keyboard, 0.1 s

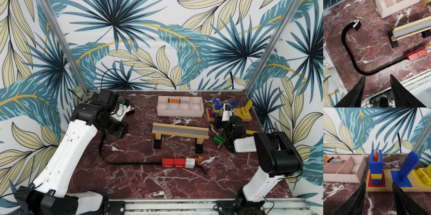R 344 756 571, -1 29 96, 100 -1 1, 53. L -169 619 382, 16 92 36, 91 1 -42, 52. Camera 865, 1 77 63, 100 -1 0

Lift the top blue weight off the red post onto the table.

R> r1 w2 i1 x1 L> x1
